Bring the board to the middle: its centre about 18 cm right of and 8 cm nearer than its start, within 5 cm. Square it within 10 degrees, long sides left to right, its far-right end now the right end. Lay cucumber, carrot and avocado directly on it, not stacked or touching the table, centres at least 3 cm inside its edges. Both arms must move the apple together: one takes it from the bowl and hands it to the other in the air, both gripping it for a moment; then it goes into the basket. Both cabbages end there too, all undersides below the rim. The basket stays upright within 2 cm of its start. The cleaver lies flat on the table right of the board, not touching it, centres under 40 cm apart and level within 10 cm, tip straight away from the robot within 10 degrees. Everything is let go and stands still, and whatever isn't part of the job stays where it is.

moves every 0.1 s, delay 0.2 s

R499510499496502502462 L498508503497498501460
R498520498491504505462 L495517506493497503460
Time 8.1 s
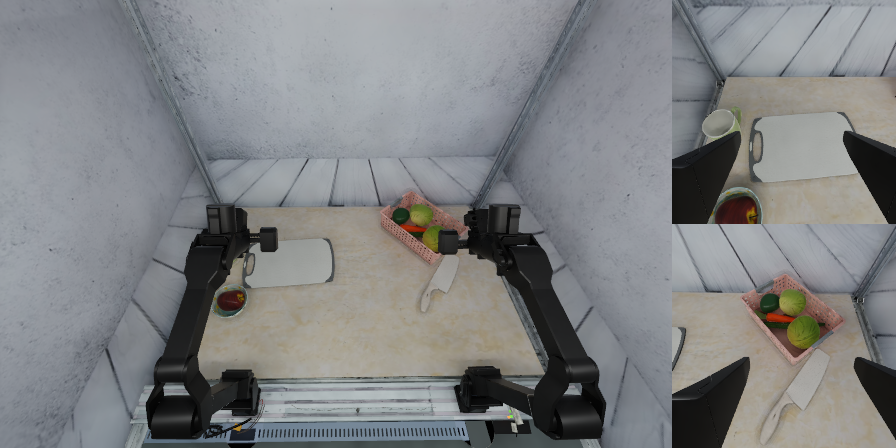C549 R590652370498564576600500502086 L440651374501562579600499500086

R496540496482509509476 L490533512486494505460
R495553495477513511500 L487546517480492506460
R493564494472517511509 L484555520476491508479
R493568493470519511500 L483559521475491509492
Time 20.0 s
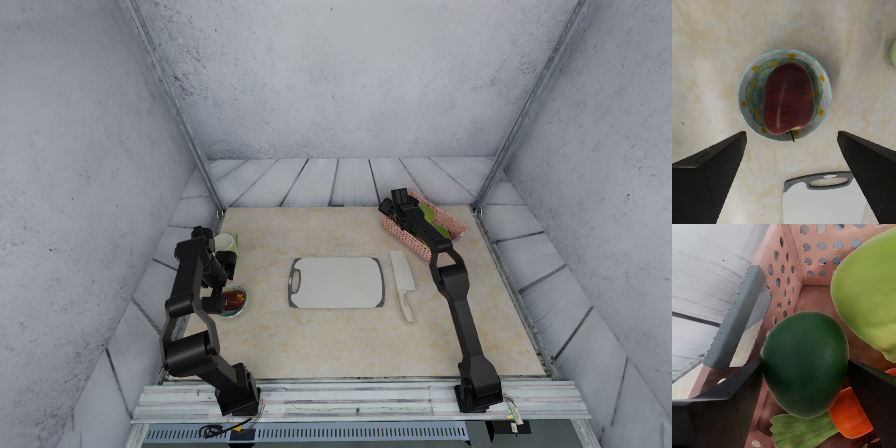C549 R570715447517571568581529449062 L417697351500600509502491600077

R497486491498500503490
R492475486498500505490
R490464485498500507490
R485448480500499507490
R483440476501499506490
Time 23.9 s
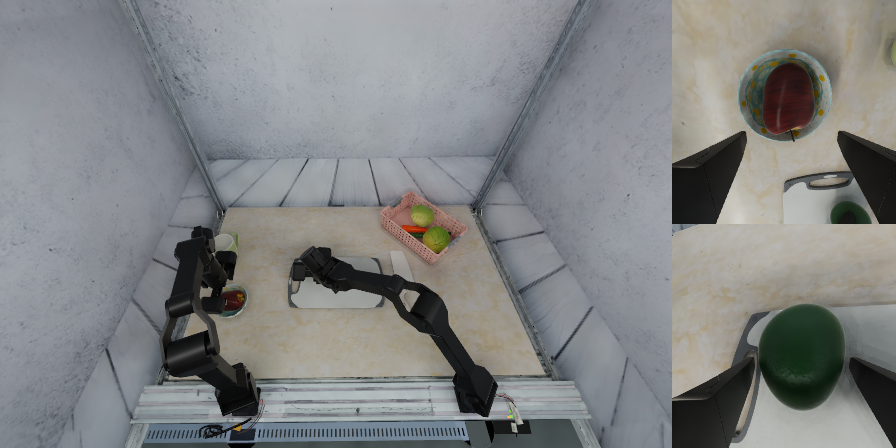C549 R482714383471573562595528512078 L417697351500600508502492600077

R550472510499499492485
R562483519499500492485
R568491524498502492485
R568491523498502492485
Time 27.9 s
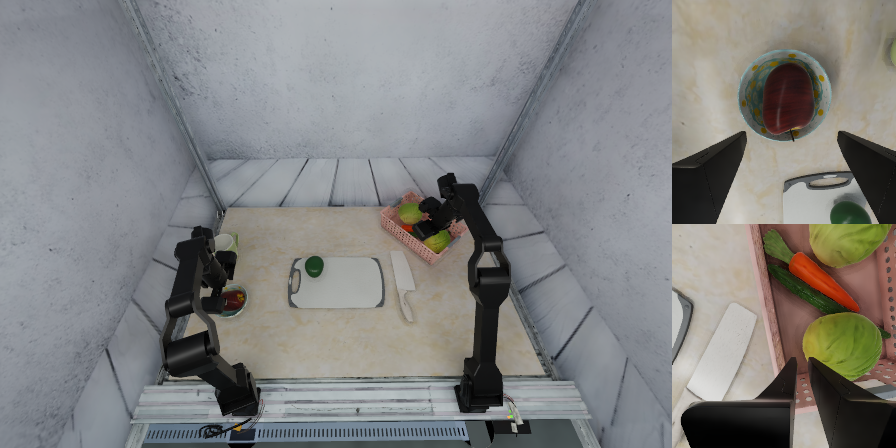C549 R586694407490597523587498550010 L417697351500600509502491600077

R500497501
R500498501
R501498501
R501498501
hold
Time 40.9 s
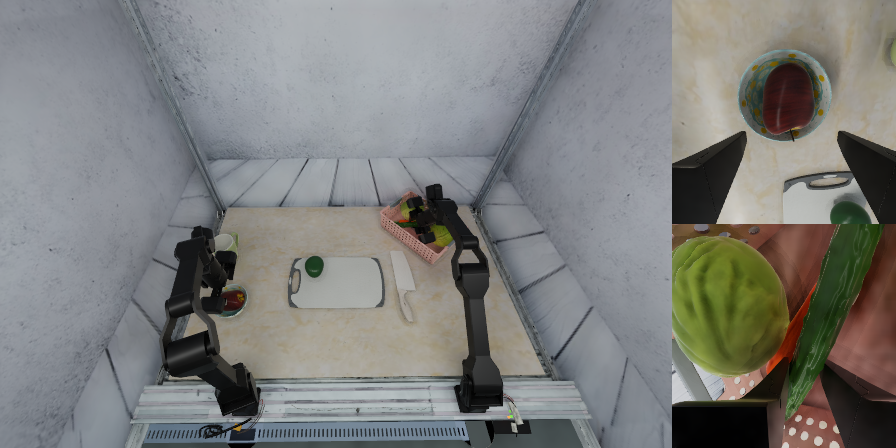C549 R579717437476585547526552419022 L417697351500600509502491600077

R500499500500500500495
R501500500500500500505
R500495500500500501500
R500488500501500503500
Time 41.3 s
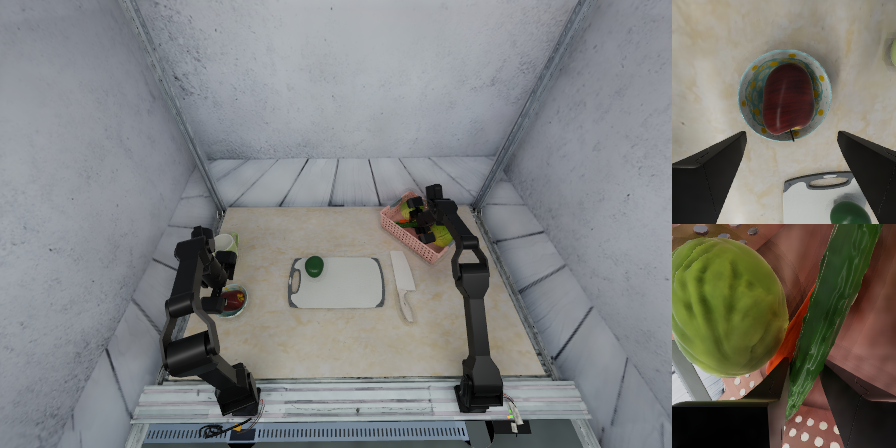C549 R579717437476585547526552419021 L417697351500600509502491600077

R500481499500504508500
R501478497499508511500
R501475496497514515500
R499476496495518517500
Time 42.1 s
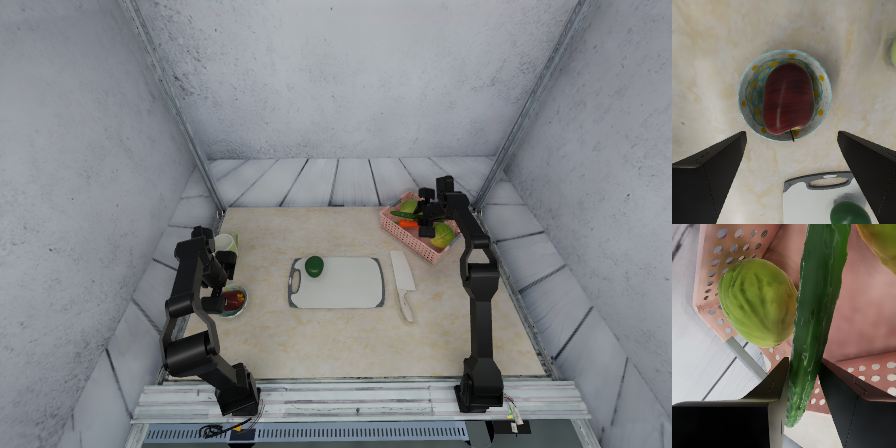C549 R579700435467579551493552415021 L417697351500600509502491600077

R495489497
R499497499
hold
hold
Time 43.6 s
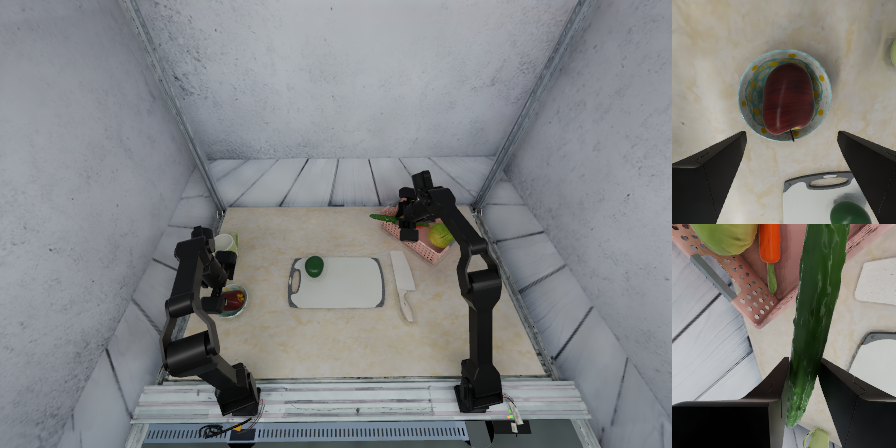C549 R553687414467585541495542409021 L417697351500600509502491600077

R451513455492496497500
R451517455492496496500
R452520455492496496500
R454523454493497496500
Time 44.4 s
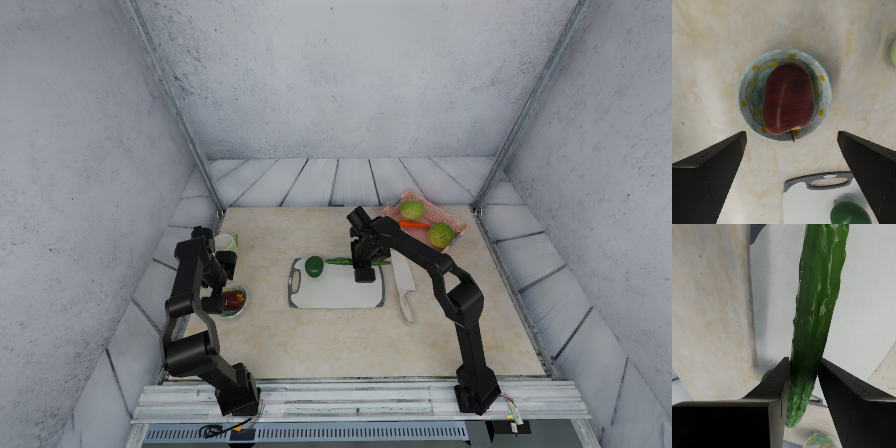C549 R514701378474595518508521403021 L417697351500600509502491600077

R473536467495502494500
R485530481496503495500
R493524491497504496500
R498515499499503499500
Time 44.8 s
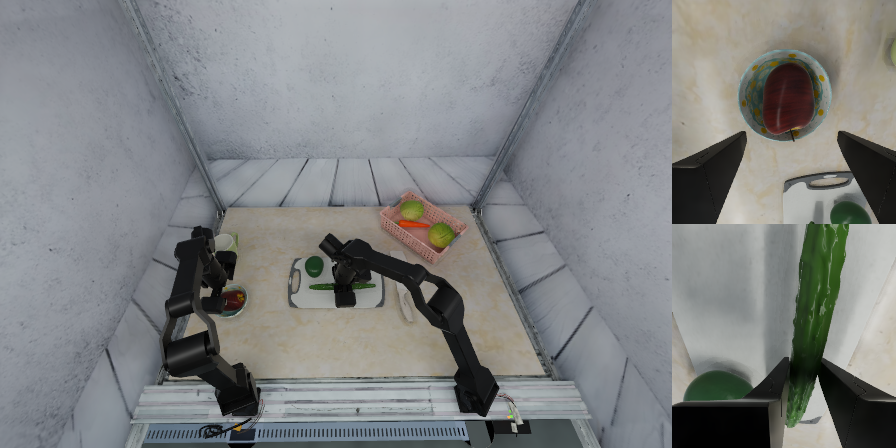C549 R501715363482598511508512401021 L417697351500600509502491600077

R499511500
R500506500
hold
hold
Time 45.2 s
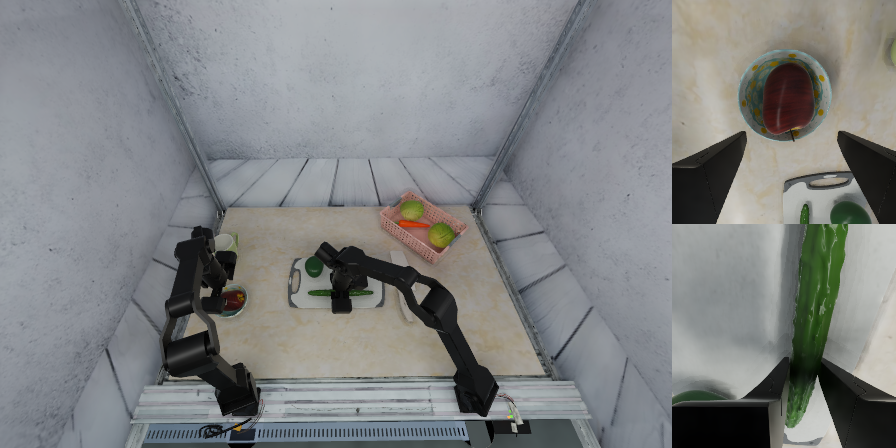C549 R501721362484598510505511401021 L417697351500600509502491600077

hold
hold
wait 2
R500500500500500500518
R500500499500499499518
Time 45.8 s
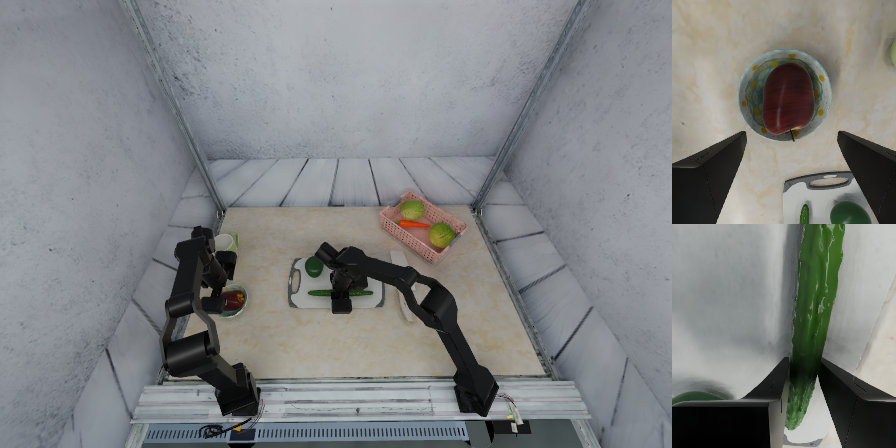C549 R501721362484598510505511401021 L417697351500600509502491600077

R501490500500500499512
R500479501
R514472515502499503511
R528469528504498505511
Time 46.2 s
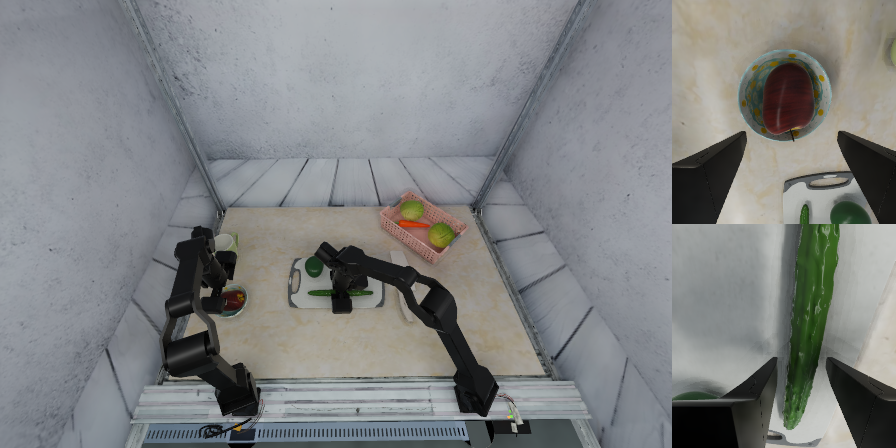C549 R501719362485598509505510401039 L417697351500600509502491600077

R542473541505501504507
R545477544506502504500
R546480546506503504500
R547481547506503504500
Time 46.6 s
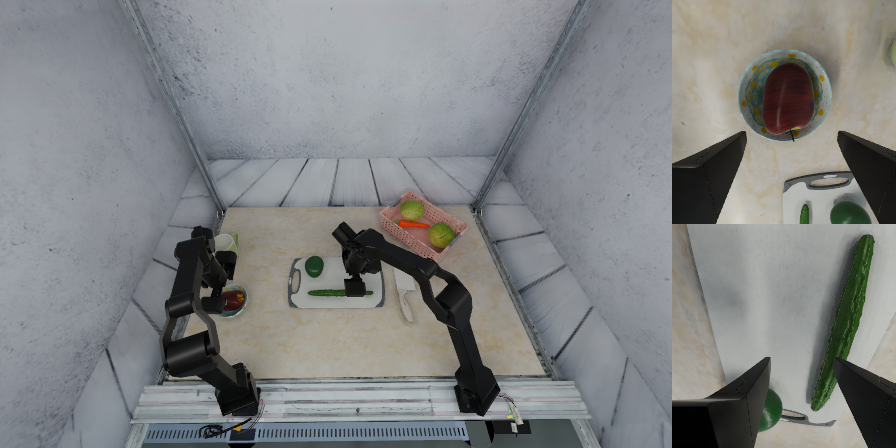C549 R513708373480597514504515401051 L417697351500600509502491600077

R548482547507502503500
R547483547508501503500
R548485548509500503500
R548486548509499502500
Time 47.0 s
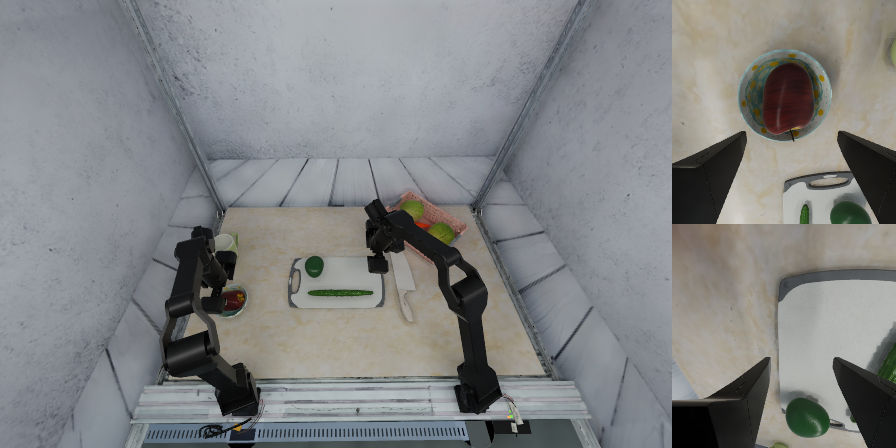C549 R532701392476594523500524403051 L417697351500600509502491600077

R548488548511497501500
R547488548512496501500
R548491549514494500500
R548493550515492499500
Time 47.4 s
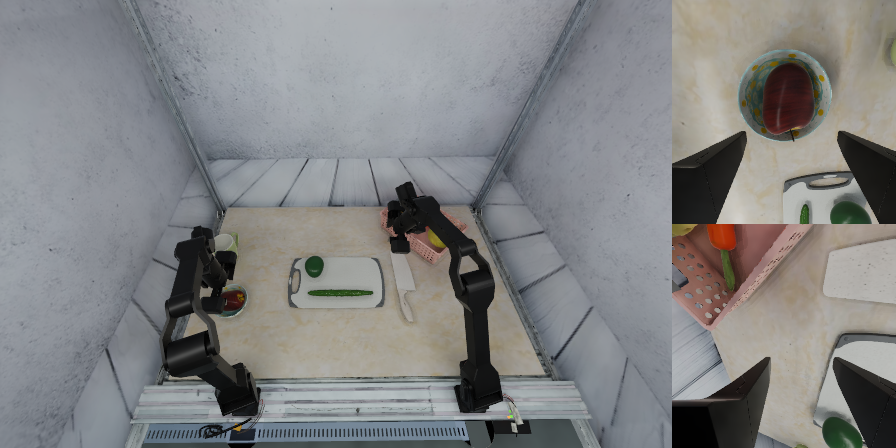C549 R551697411472590535500536407051 L417697351500600509502491600077

R544496546518488497500
R541499543520484495500
R528499531518486496500
R518499520513489497500
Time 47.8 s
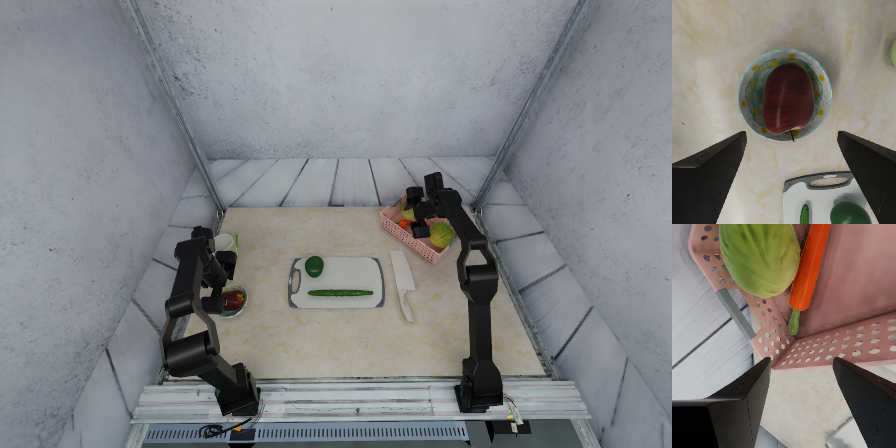C549 R570696430468581549513555418051 L417697351500600509502491600077

R507499509506495498500
R502498504503498499500
R500498501
hold
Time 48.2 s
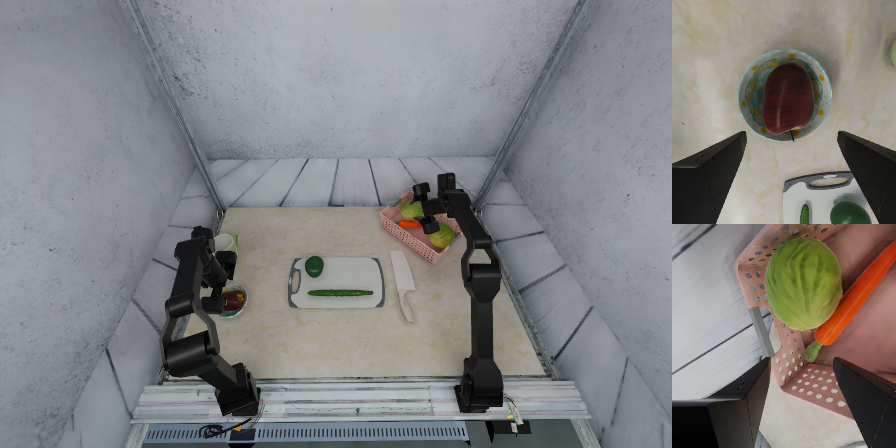C549 R577697438464574556525566429051 L417697351500600509502491600077

hold
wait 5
R498508499498500500500 L500507501501501500500
R498517497495499499500 L499514501501502500500
R497529499494499499500 L498525502
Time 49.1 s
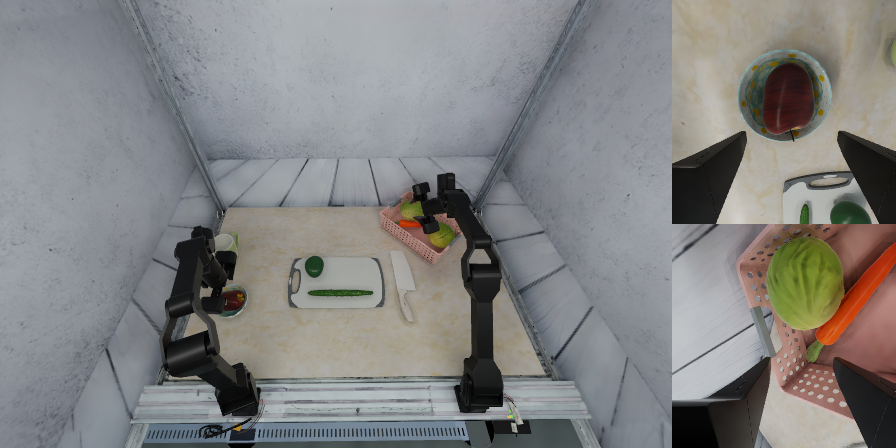C549 R577697438463574557525567430051 L417697351500600509502491600077

R496538502494500498500 L498533503501501501500
R495537505497500498500 L499533503
R495532507499500497500 L498528502
R495525508 L498521502
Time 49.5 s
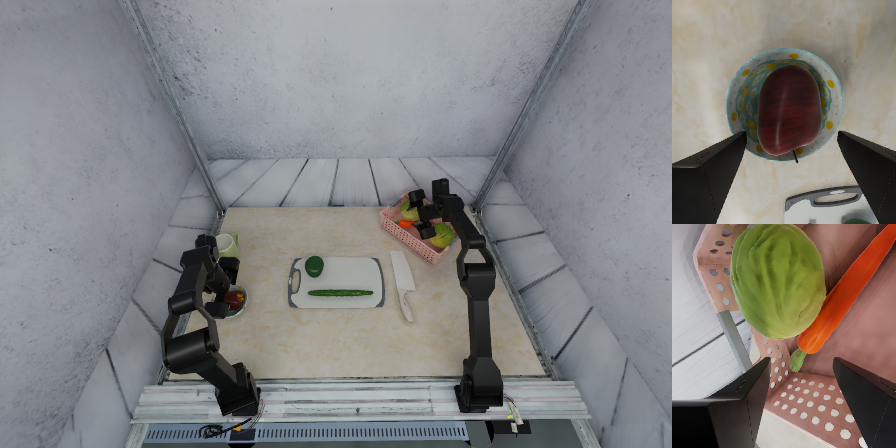C549 R575708437464578551527561425051 L416707352499599510503490599077

R496522508501500497500 L498517501
R497516507 L499508501
R496513505501500498500 L500502500
R499509502500500499495 L501501500501500499495
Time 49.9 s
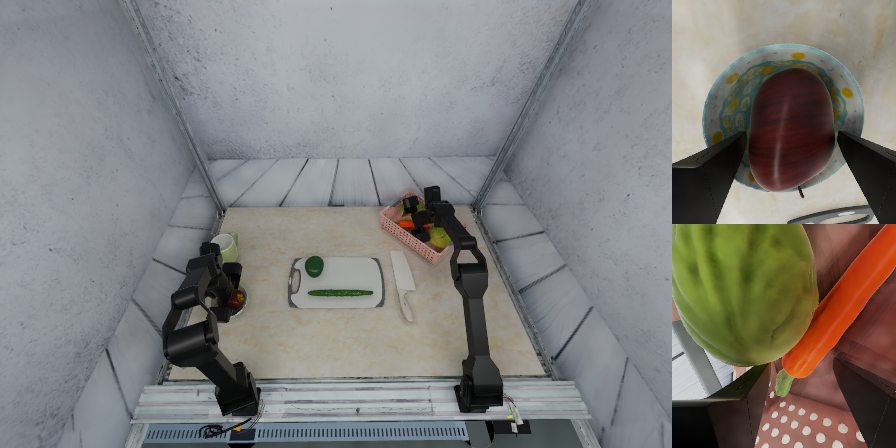C549 R573718440467579551529560426051 L415715353499599511504490599077

R502508499500500499495 L500501500501500500495
R502507498499500500490 L500502500500500500490
R501504499500500500490 L501501500500500500490
R501504499499500500495 L500500500500500500490
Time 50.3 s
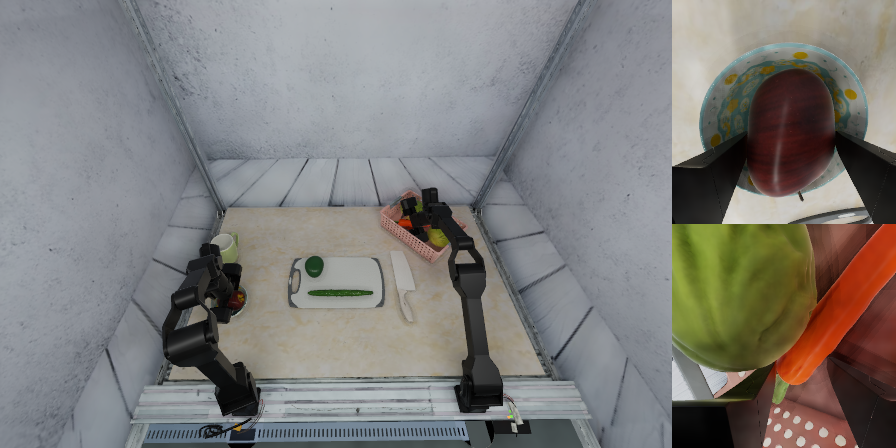C549 R573720441468579553530561427042 L415716353500599511503489599070

R500505498499500499490 L500500500500500500490
R500505498499500499495 L500500500500500500490
R500505498499500500490 L500500501500500500490
R501504499499500500490 L500500500500500500490
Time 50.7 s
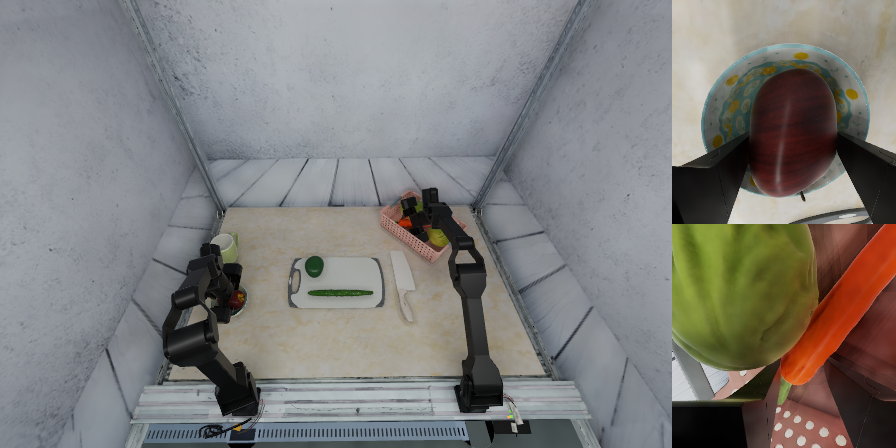C549 R573719441468578553530562427033 L415716353500599511504489599065

R501503499499500500495 L500500500500500500495
R501502499499500500490 L500500500500500500495
R500502499499500500495 L500500500500500500495
R500501500500500500495 L500500500500500500505
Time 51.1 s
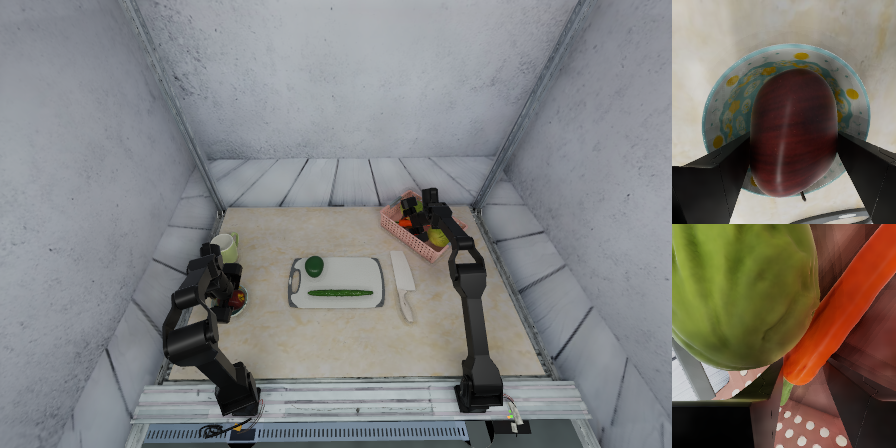C549 R573719442467578553530562427030 L415716353500599511504489599064

R501501500500500500495
R500503499500500500505
R501502499
R500503499
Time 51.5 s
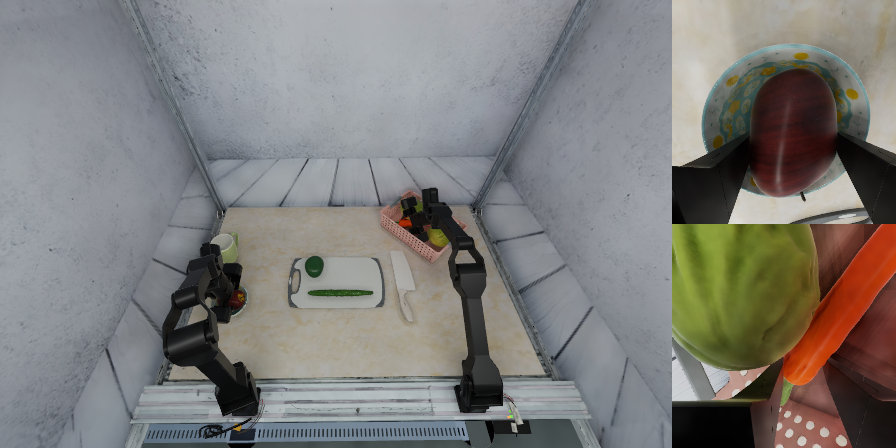C549 R573719442467578553530562427030 L415716353500599511504489599064

R501502500
hold
R500502499
R500503499
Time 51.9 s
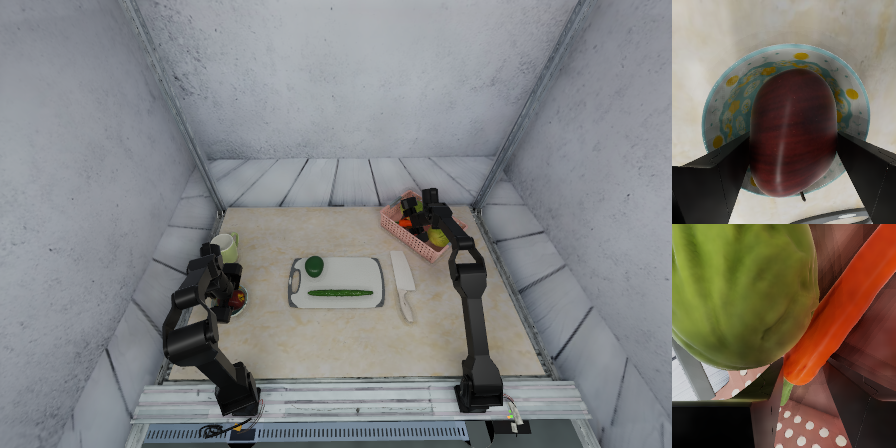C549 R573719442467578553530562427030 L415716353500599511504489599064

R500502499
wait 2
R504499498498502501500 L499494501
R508495496498503502500 L498488501
R512491495497506503500 L500479504
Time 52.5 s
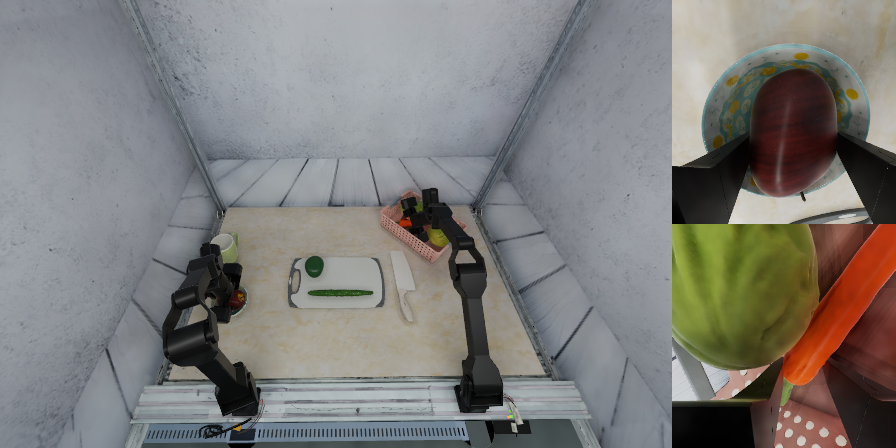C549 R573719441467578553530562427030 L415716353500599511504489599064

R513490493496507504500 L503473506
R515484493496509506500 L507469509
R516479493496510507500 L511468511
R517473493495513508500 L510476509
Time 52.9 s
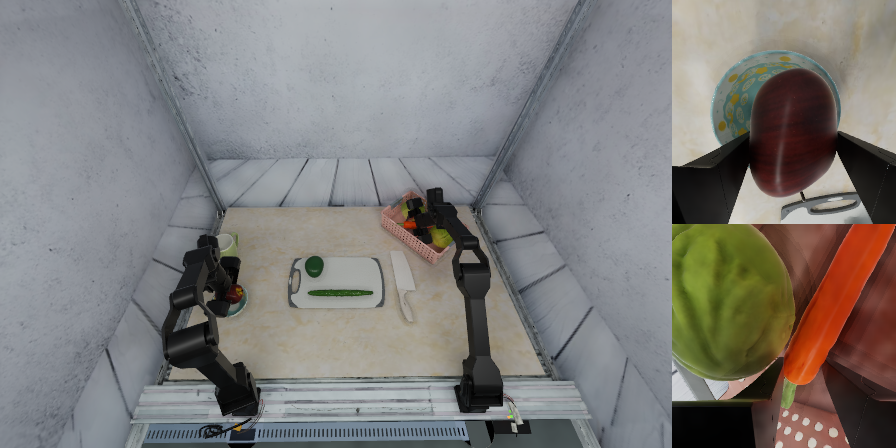C549 R578718438469581550521558421030 L416707355499599511504489599064

R516468492494515509500 L508485506
R515461489497512506500 L504494502
R514456487500507503500 L501497502
R509461489502503501500
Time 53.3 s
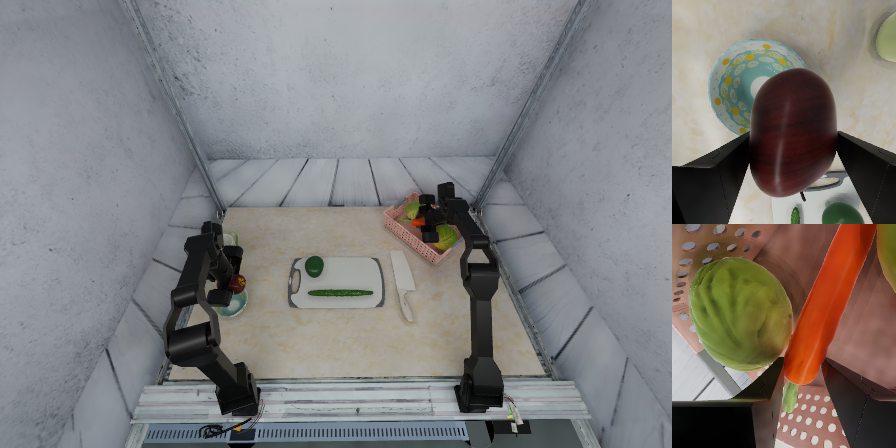C549 R584710434470582549500551414029 L419699358499599511504489599064

R505469492
R501483497502500500505
R499490500
R500494501
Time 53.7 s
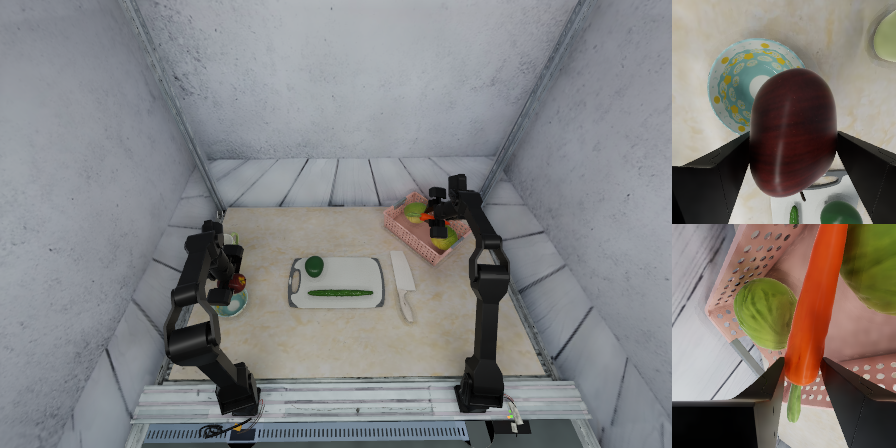C549 R588698431472582550495551414028 L419698359499599511504489599064

R500494501
R499493502
R499493502
R500495501
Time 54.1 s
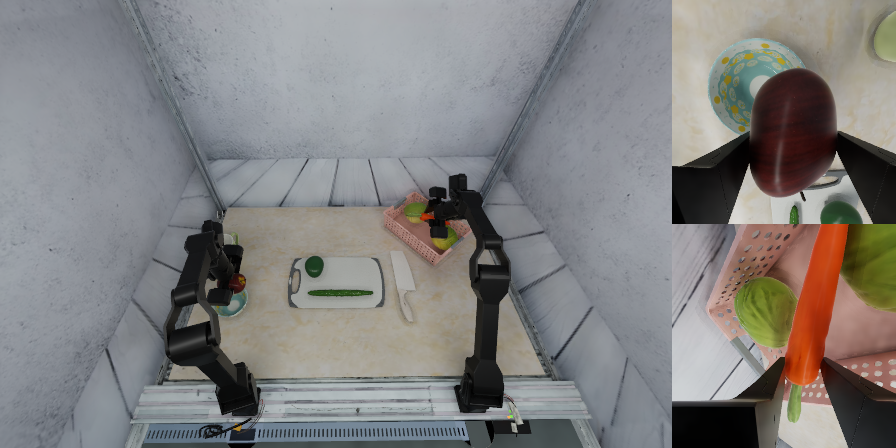C549 R588697430472582550495551414028 L419698359499599511504489599064

R499498500
hold
hold
hold
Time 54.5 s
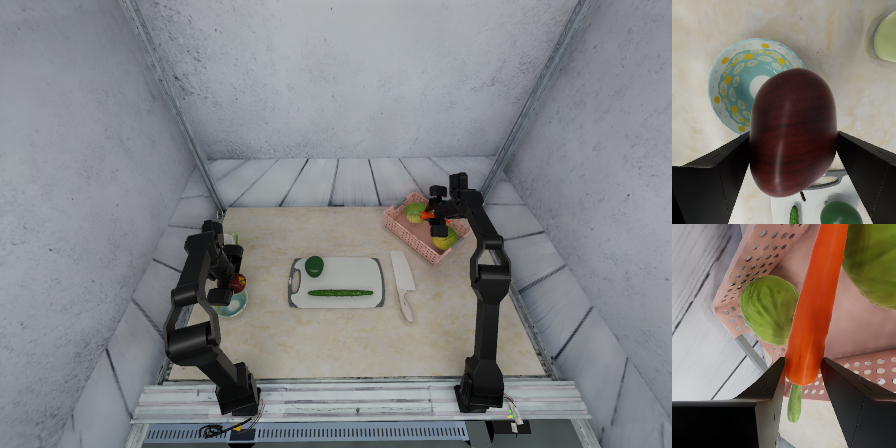C549 R588696431471581551495552415028 L419698359499599511504489599064

R495492498 L507496504506498501500
R490486497501501499500 L514492508512496501500
R473479490499501498500 L529485518519496498500
R460478483497500499500 L540482525523497496500
R449483475494499498500 L548480530526497491500
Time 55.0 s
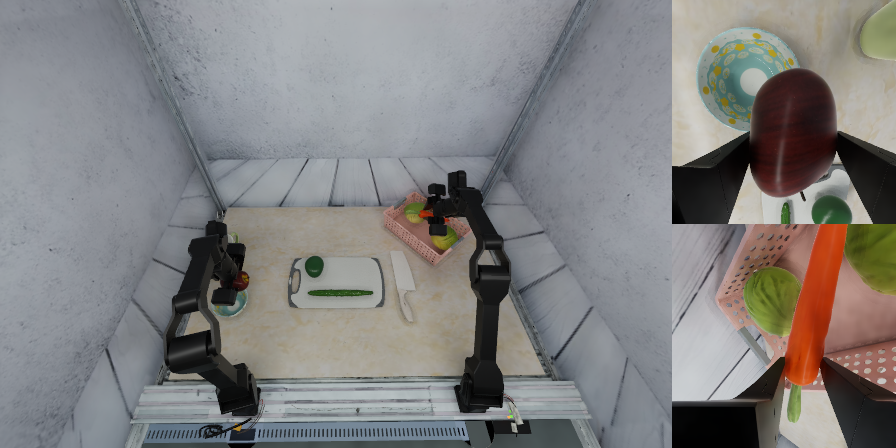C549 R585692430472581552496553415027 L423696361498598521501479598064

R445489472493498498500 L550479532526496488500
R444497469492498497500 L549479532527495483500
R444504467491498497500 L549480531528495480500
R445510466492498496500 L542482527525495477500
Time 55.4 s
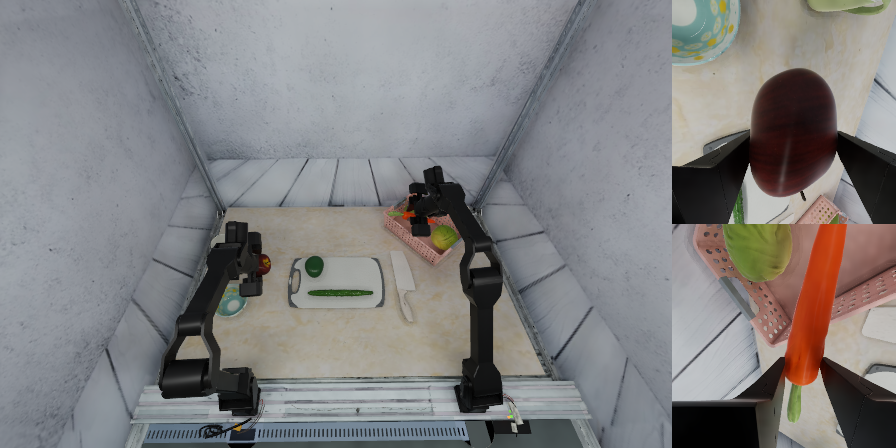C549 R564686420474586545499546411027 L442689373508584553491447584064

R447515465492497496500 L537484523523496476500
R449521464492496495500 L527487518521496476500
R451523464492497495500 L524490514519497476500
R453528465492497494500 L518491511516499476500
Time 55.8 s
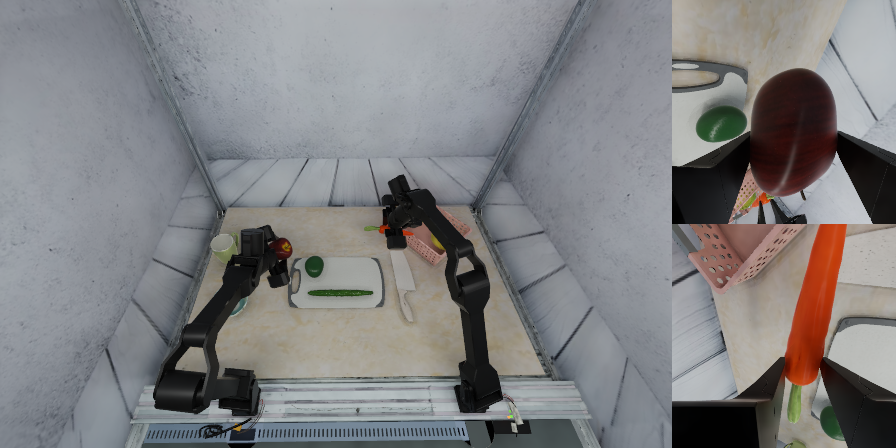C549 R542690406477591534506536407027 L459682384524556579465429561064

R454531465492497493500 L516492509515500477500
R457536464492498492500 L514493508513501479500
R459538465492498491500 L513494508512501480500
R467536471492500490500 L511495506508502485500
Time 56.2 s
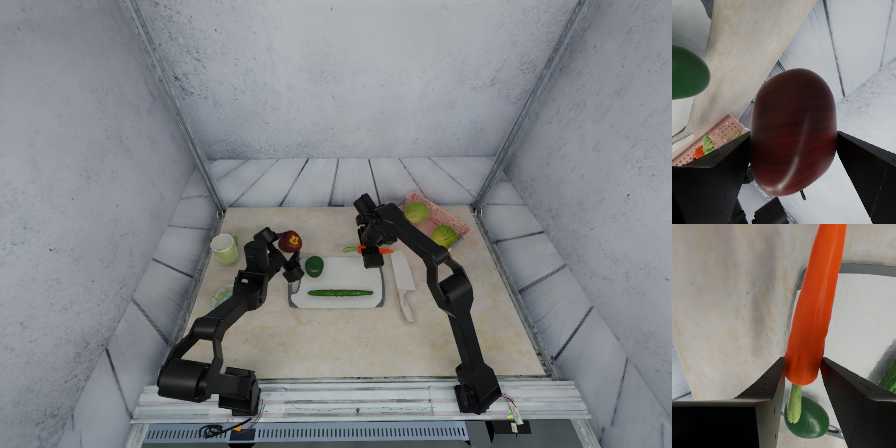C549 R523701392484596523513525404027 L466679388536527589441433545064

R474533476492502490500 L510496505505502490500
R486525487495503493500 L506497503503502495500
R494519494497502495500 L501499501
R499513500
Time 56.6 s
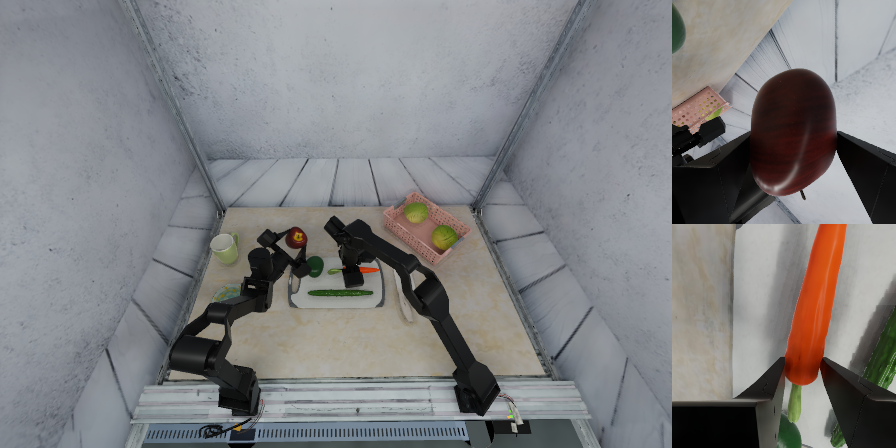C549 R510714380497599512515512402027 L471677391541511590430440539064

R499511500
R500506500
R500505499
R501505499
